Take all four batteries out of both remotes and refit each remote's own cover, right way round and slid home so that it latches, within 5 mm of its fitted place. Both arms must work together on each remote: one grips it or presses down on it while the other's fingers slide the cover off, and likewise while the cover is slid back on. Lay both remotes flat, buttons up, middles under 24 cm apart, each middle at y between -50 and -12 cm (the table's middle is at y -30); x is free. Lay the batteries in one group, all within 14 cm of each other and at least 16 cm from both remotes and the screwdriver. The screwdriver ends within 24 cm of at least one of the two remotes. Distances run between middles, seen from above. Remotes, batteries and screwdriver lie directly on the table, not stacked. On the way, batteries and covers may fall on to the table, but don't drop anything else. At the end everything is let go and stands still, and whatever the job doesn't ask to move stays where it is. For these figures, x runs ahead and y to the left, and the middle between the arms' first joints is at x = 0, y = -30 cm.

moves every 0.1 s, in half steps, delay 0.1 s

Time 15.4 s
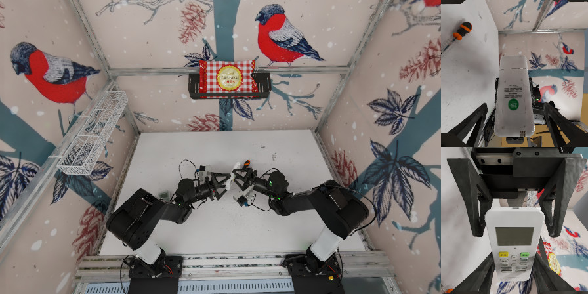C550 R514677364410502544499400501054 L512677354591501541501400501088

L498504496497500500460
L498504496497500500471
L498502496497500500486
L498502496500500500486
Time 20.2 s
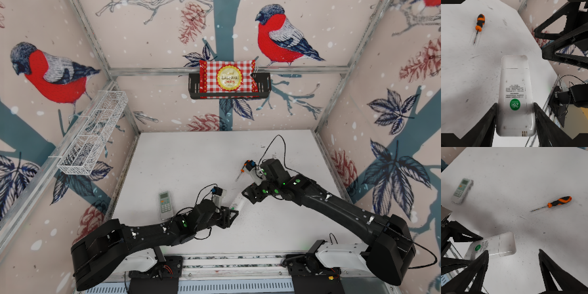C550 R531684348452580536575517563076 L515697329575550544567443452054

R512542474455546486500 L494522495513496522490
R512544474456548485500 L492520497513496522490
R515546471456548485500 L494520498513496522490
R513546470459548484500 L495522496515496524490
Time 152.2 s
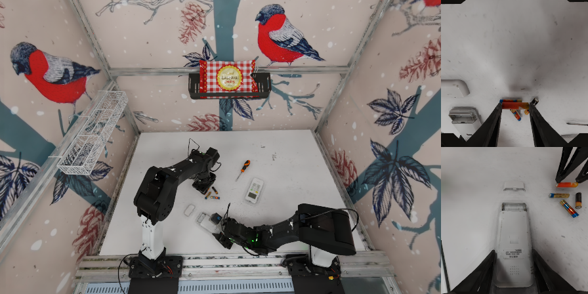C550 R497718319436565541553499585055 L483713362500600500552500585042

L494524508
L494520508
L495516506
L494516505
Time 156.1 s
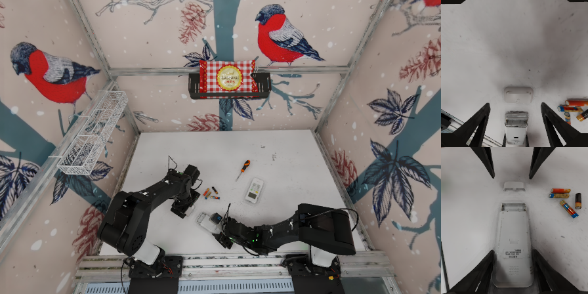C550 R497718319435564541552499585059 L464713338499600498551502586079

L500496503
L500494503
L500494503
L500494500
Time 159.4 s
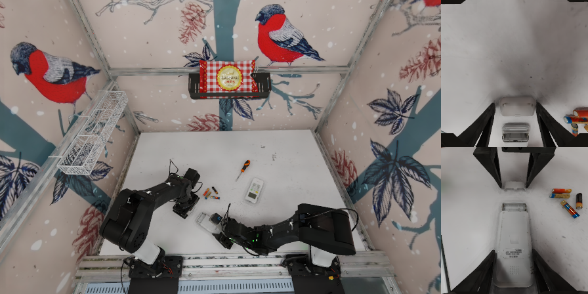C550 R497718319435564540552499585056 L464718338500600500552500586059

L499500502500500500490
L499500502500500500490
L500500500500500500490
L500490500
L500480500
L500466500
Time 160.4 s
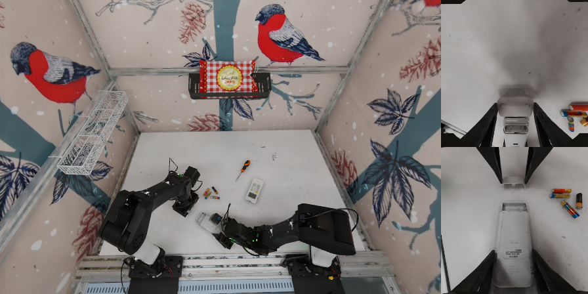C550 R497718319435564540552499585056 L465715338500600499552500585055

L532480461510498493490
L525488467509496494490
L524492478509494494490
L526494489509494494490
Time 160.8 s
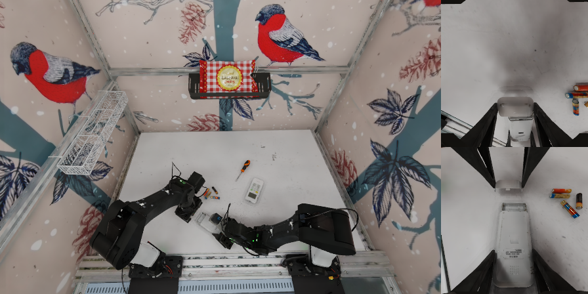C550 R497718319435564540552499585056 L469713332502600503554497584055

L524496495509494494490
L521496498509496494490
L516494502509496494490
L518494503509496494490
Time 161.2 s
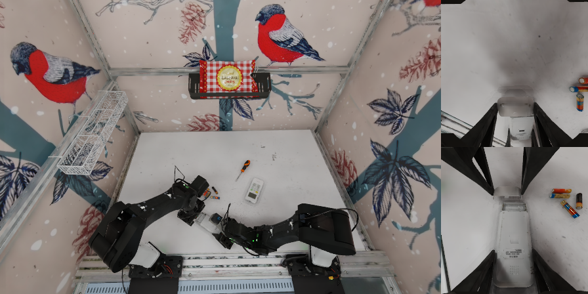C550 R497718319435564540552499585056 L473714330503600504553495584055

L518496503509496494490
L520496503510496493490
L516496505509496494490
L511494506509498494490
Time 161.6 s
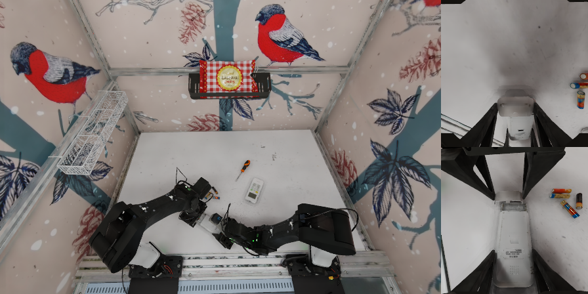C550 R497718319435564540552499585056 L475714329504600505553493585055

L507492508508498496490
L505492506506498495490
L505490506505498496490
L505490506505498496490
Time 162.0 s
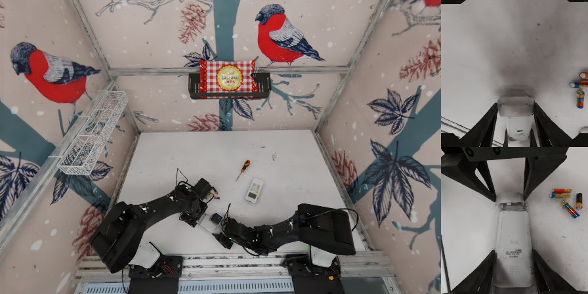C550 R497718319435564540552499585056 L475715329504600507552492585055

L504492505
L502494504
L502496501
hold
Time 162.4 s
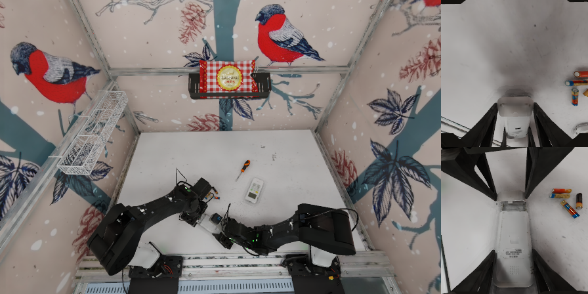C550 R497718319435564540552499585056 L476713330505600508551490585055

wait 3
L500504500
L499508502
L500510500
L500512500
L500510503
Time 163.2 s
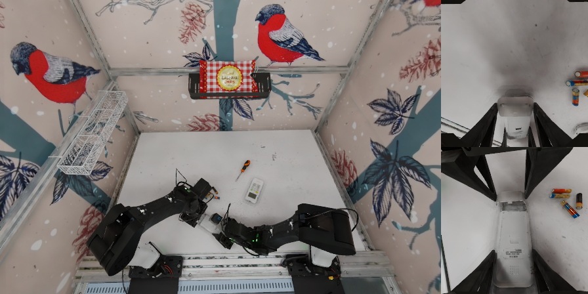C550 R497718319435564540552499585055 L476714329505599509551490585055

L500510503
L500512503
L499512502
L502512504
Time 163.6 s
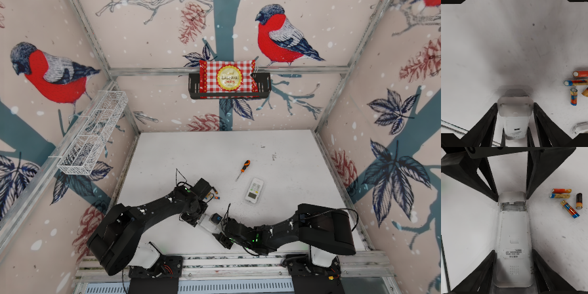C550 R497718319435564540552499585055 L476714330506599510551489585055

L504510508
L504508511
L506506515
L508502516
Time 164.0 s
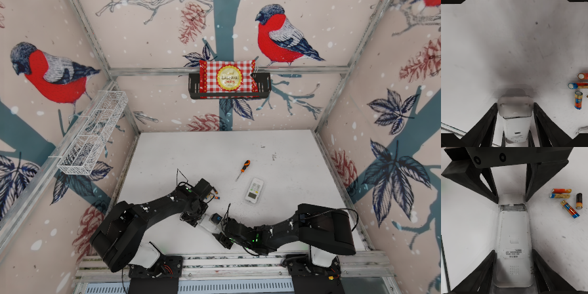C550 R497718319435564540552499585055 L476716330505600508551491585055

L511500516
L509500512497500500490
L506502509495500504490
L504502505491500506490
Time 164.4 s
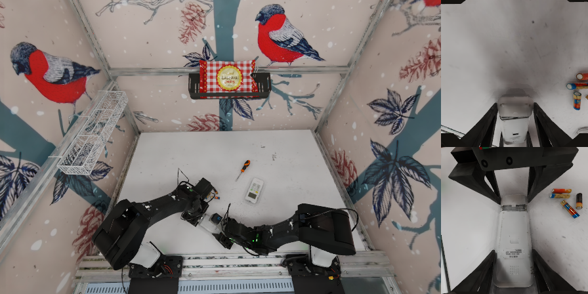C550 R497718319435564540552499585055 L477716331505600508552491585055

L503502502488502506490
L503500502488502506490
L502500501488502506490
L502498501492500504490
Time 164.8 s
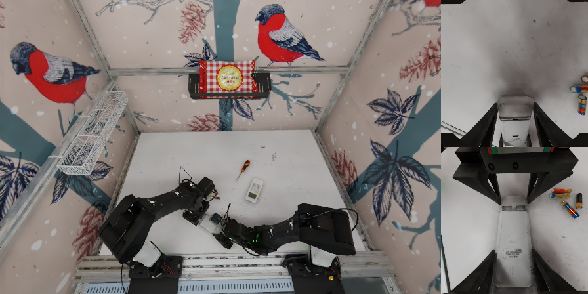C550 R497718319435564540552499585055 L477716331501600503552497586055

L502498501494500501490
hold
hold
L505502496494502501490
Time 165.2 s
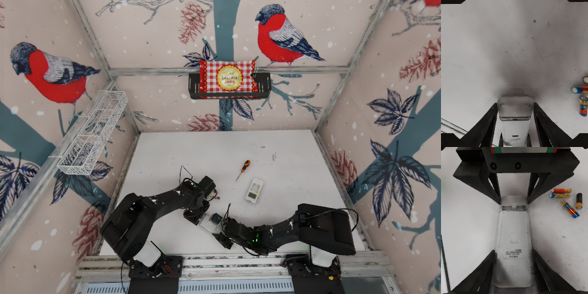C550 R497718319435564540552499585055 L477716331500600502552498586055

L510504493493502502490
L514504491494504501490
L516502489
L520500487497502498490
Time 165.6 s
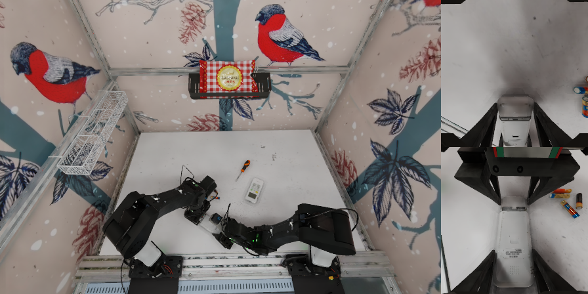C550 R497718319435564540552499585055 L477717331499600500553500585055

L521500486495502496490
L525500484493502492490
L530500480490502487490
L543502473486502482490
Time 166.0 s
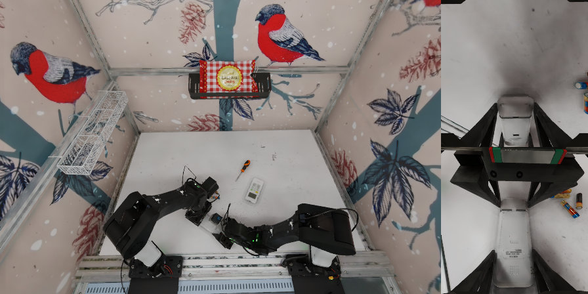C550 R497718319435564540552499585055 L478717330498600501554500584055

L557502465482502474490
L561500463479502472490
L561500463480502470490
L561500463480502470490
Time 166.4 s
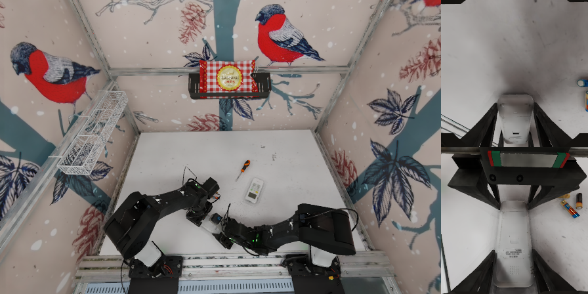C550 R497718319435564540552499585055 L480717329499600500553500585055

L561500463479502472490
L546500469483504477490
L537500475486504482490
L531500479489504484490
L528500483490504487490
L522500487491504488490
L518500489493502492490
L513500492495502496490
L506498495498500499490
L505498496499500502490
L505498496
L506498495
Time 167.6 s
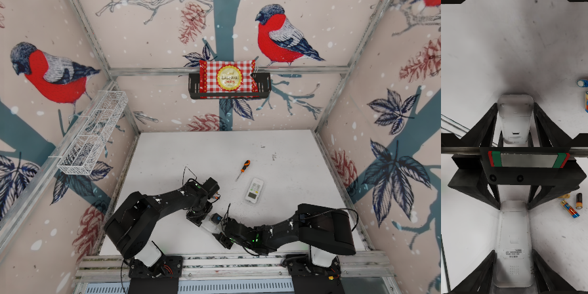C550 R497718319435564540552499585055 L479717329499600500553500585055

L506498495
L506498495
L506498495
L506498495
L506498495
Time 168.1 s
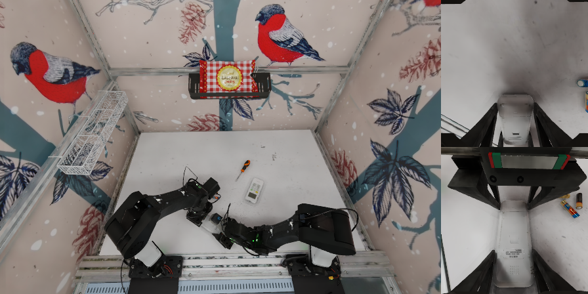C550 R497718319435564540552499585055 L479717329498600500553501585055

L505498496
L505498496
L504498498
L504500498
L504500498
L504500498
L504500498
L504500498
L504500498
L504500498
L504500498
L504500498500500497518
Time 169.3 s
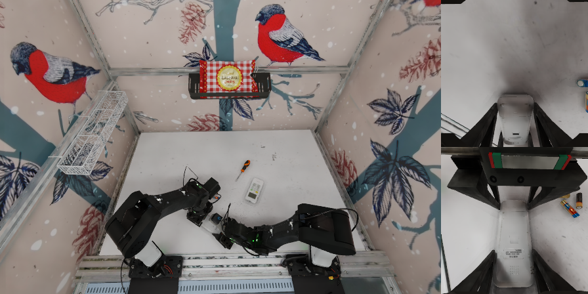C550 R497718319435564540552500585055 L480717329498600500553501585055

L504500498500500497518
L500500500500500500513
L486504505504498505500
L483504510505498506500
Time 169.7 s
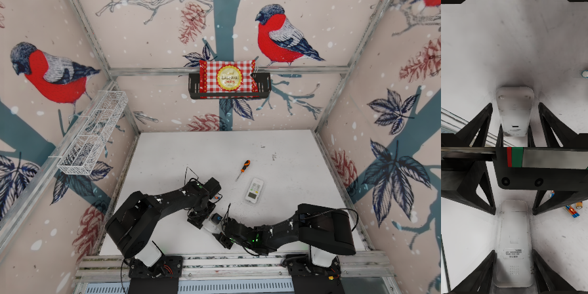C550 R497718319435564540552500585055 L483716327503600497553501585071

L484504508507500508500
R500490503 L485474506505500506518
R500480503 L486446505505500506518
R499454502491504508490 L488412503514504501510
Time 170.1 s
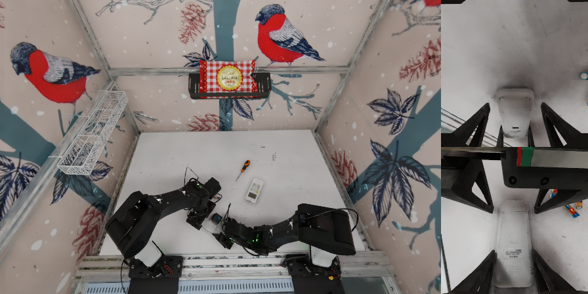C550 R497718319435564540552499585055 L482715328501600497553502585084

R499430502484508518490 L490390503526506495500
R494412505474512531490 L487392498537510491500
R484396511468514546490 L488402496540514490500
R477384523465518559490 L494418505542516487500
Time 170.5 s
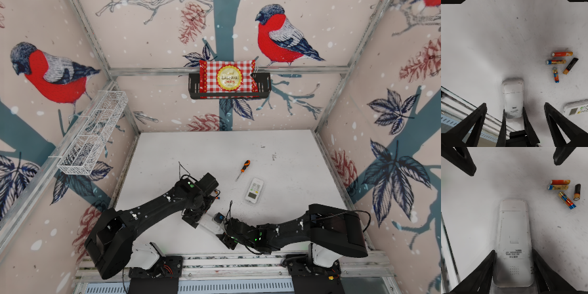C550 R502717317439570536554503584055 L481699328507599512555486582089

R469372531465520569490 L498430513542518487500
R464366541468520576490 L505444524544520485500
R459358547470520580490 L513454532545522484500
R449362541483514572490 L514470531534518488500
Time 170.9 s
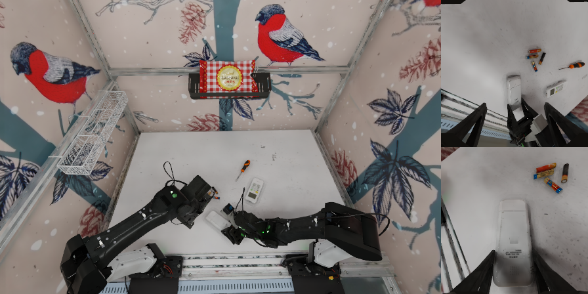C550 R508715320436571529562525575056 L481687328518594531558465573089

R439366531496508565490 L515482526523512493500
R431370525507502560490 L513490522515508496500
R432372524512502557490 L511494518512506497500
R432372527513502555490 L510496517510504497500
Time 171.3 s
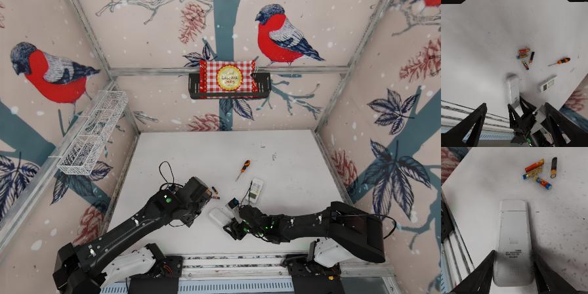C550 R509714321433570526564536568056 L481685330522590537560457567089

R434372528515502554490 L508496516510504497500
R446370545506508562490 L513486525521510488500
R459374557498512566490 L519478532530516480500
R477386567489516567490 L524470538536520472500
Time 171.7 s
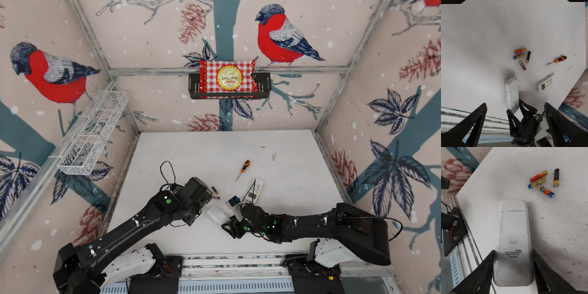C550 R507707323426562526561545565056 L482685332525588541562453563089

R489402562483514565490 L531462546539524465500
R493408552482512564490 L541464549537528461500
R494406551482510564490 L547464548537530458500
R494404551483510562490 L554462548539532455500
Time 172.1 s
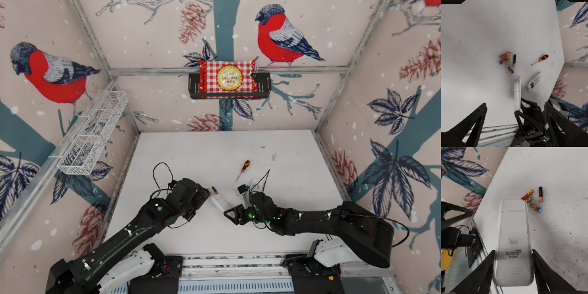C550 R509701332418551528557566548056 L483684337540576552559436549089

R497404550483510562490 L558456549539534452500
R498412546485510559490 L559448547539534452500
R499418544488508556490 L562440547537532451500
R499424542490508550490 L560440543536530452500
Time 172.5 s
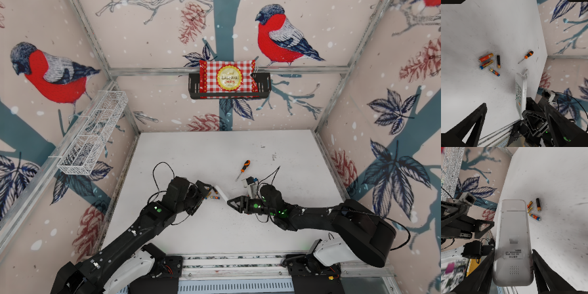C550 R512695339412537529546584530056 L487684344557561556550421535089

R501422541493506550490 L557442541533528453500
R501422538495506546490 L552440537532526454500
R503426535497506543490 L552436534531524456500
R505428534499506542490 L547432531531522456500
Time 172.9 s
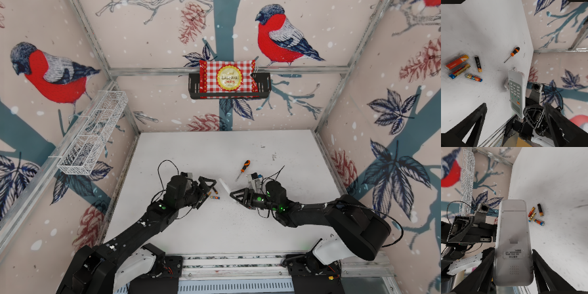C550 R514691345409528531533593515056 L493684350571545554539411523089

R505430534503506540490 L545432529530520457500
R507432533501508538490 L542434527527518458500
R507432530502508537490 L542434524526516459500
R509432532503508535490 L539436522524516458500
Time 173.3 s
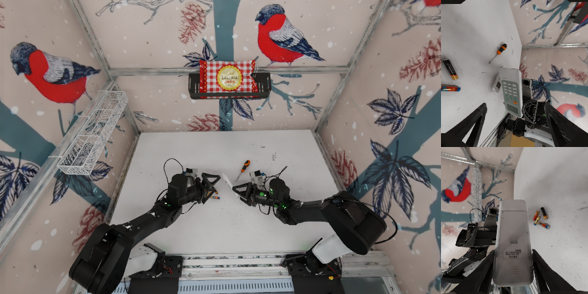C550 R515688349408520533522597503056 L499682355580530552526404515089

R509434532503508535490 L537438521523516460500
R510436533505508534490 L538440519523514460500
R510434530507506533490 L541440516523514463500
R505436524514504528490 L540440513523512470500
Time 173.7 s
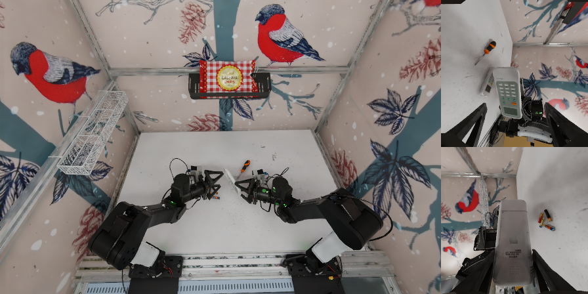C550 R517686353408514536512599492056 L503681359585516551512401511089

R501440516519502522490 L542438511521510476500
R497442510521502518490 L540434513520508480500
R497446510524502515490 L538440516518506486500
R497446510526502515490 L532458517514504488500
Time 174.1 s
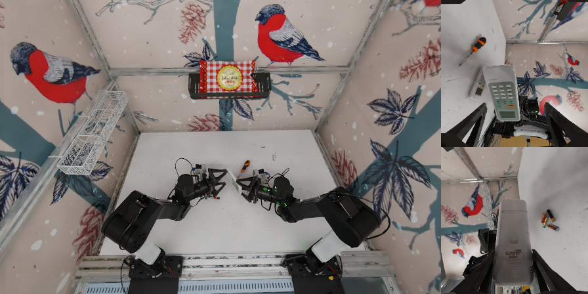C550 R518685354408512537508599487056 L508679360587508548505400507089

R497448510526502515490 L526472515512504491500
R497450510525502514490 L522480514509502492500
R498456509522502511490 L517474510509502492500
R498460509520502510490 L517470510512502491500
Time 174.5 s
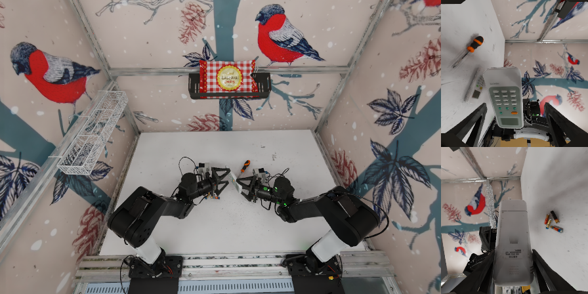C550 R518683354408508537505599491056 L511680362588508548505400507089

R500466507517502508490 L519470512513502490500
R498474506512500507490 L520474513512504491500
R499482504509500504490 L520474510512504491500
R499490504 L516468509512504491500
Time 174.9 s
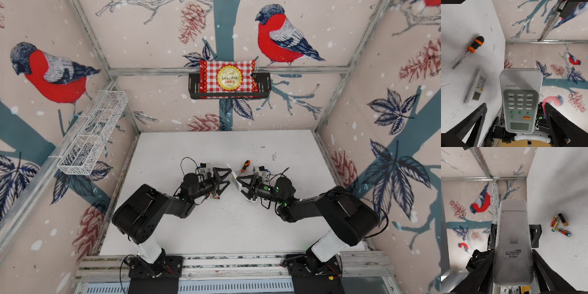C550 R517679355407502538501600497056 L513681363587508548505400507089

L514464505513502490500
L511464506512502491500
L509466504512504491500
L509468504509504492500
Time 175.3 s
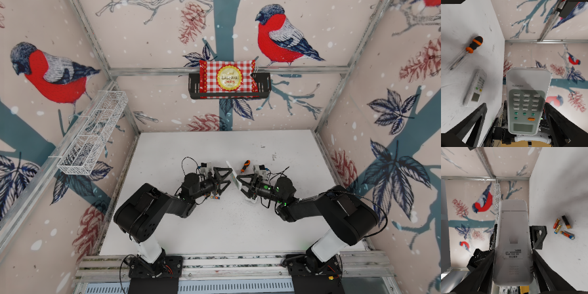C550 R517677355407501538500600499056 L513681363587507548505400506089

L509468504509504492500
L508472503509504492500
L506482499506504495500
L504492498
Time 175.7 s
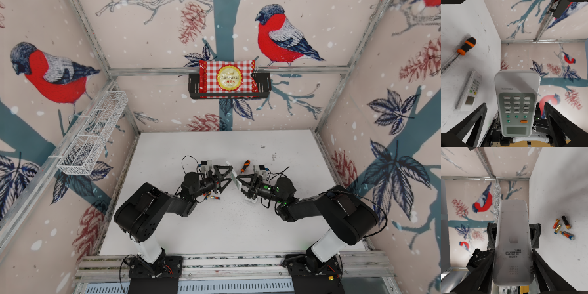C550 R517678355407501538501600499056 L514678364588503548502400502089

L502496497
hold
hold
hold
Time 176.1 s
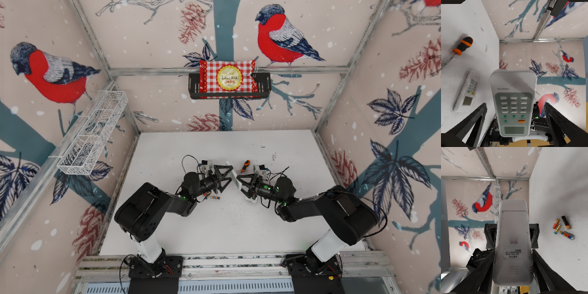C550 R517678355407501538501600500056 L514677364588501547501400501089

hold
L503504500
L507504500
L506504499500500500460
L504504501500500500460
L502502501500498500469
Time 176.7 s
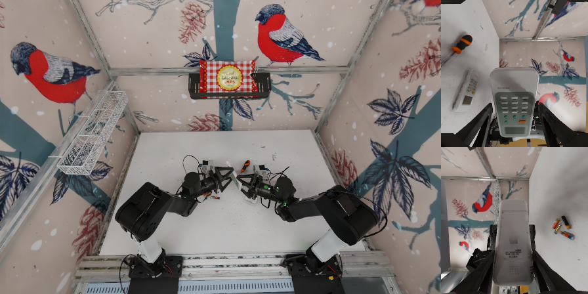C550 R517678355407501538501600500056 L515677364588502547501400502063

L502500501500498500484
L502500501500498500485
L502500501500498500485
R501502498498500499521
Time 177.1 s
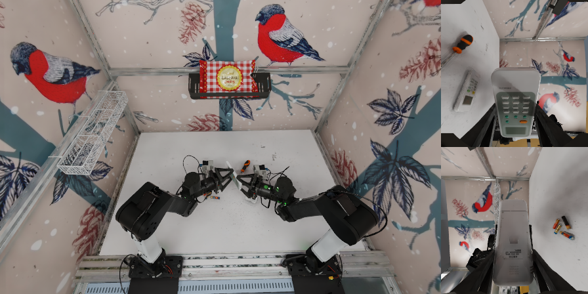C550 R517678355407501538501600500056 L515677364588502547501400502055

R500502497498500499521
R500502497498500499516
L498500503
L495500504
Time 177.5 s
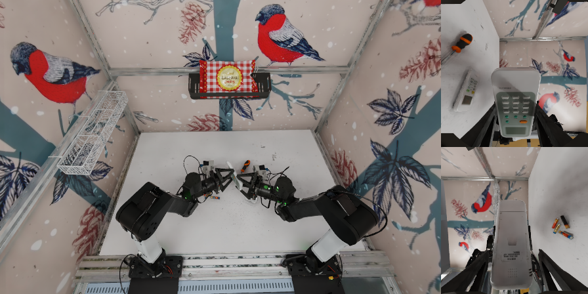C550 R517678355407502538501600499075 L516677363588502547501400502055

L496500502
R520496510
R538496519
R561496531
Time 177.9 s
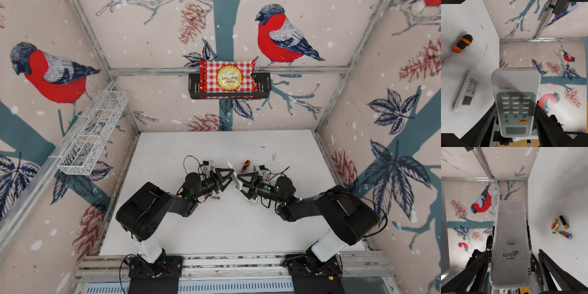C550 R519678356408502539501600498075 L516677363588502547501400502055

R571496532
R559496522502494501500
R557496518502490501500 L507510488493502512490
R558498519500488500500 L515520476486502525490
